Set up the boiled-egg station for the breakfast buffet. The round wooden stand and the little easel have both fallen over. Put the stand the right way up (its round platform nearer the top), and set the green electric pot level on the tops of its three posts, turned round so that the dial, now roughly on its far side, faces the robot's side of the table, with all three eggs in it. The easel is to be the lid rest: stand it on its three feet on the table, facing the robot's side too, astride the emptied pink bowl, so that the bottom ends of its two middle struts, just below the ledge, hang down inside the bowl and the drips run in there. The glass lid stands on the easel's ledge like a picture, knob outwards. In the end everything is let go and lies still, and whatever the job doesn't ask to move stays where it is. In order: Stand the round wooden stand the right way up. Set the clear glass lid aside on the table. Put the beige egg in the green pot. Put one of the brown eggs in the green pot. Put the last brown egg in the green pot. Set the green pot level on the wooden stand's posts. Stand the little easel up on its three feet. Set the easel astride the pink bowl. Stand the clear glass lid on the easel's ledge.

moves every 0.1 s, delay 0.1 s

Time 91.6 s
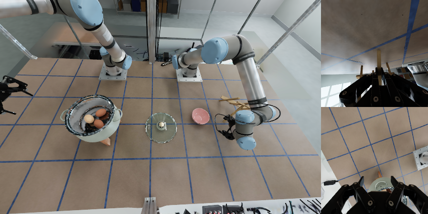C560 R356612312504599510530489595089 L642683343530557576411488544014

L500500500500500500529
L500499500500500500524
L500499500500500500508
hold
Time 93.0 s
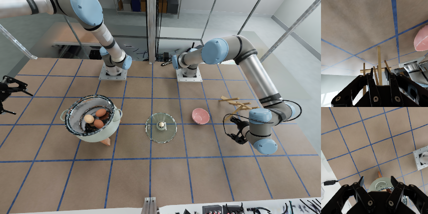C560 R356612312504599510530489595089 L642668331521568570410485541042

L534403481460489523500
L528411497456492521500
L522419510454494518500
L512433528453498513500
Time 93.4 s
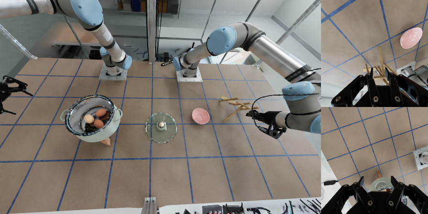C560 R356612312504599510530489595089 L649646326500589546409480537042

L504445541452500510500
L498455549454502506500
L494463553456503504500
L492479546462503502500
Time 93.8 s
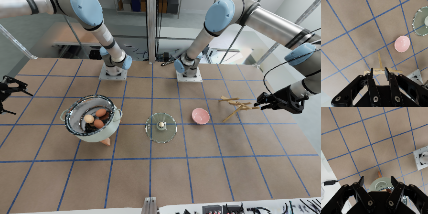C560 R356612312504599510530489595089 L651631335490599509410487542042

L491492538468503502500
L492506524478502501500
L493515513486501500500
L495515505492501500500
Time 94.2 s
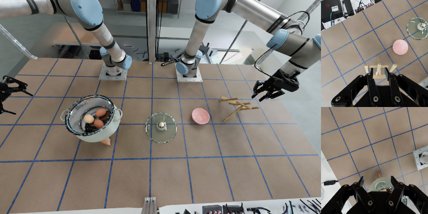C560 R356612312504599510530489595089 L649629344488598482411497546042

L497511502496500500500
L498506500
L499503500
hold
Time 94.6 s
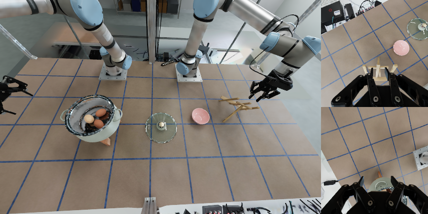C560 R356612312504599510530489595089 L648632345487597477412500547042

hold
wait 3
L500506499
L499512497
L498517496
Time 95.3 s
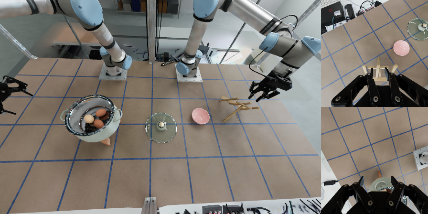C560 R356612312504599510530489595089 L648632345488596477412500547042

L497520496
L497521495
L497520496
L497520496
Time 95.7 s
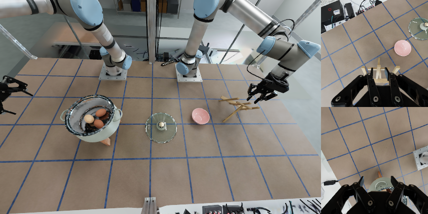C560 R356612312504599510530489595089 L648636344488596477411500546042

L497520496
L497518496
L497517496
L498513497
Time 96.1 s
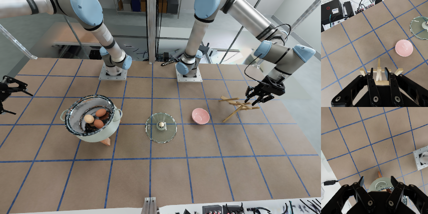C560 R356612312504599510530489595089 L647640343488596477411500546042

L499509498
L499505499500501500460
L500503499500501500460
L500501500500501500460
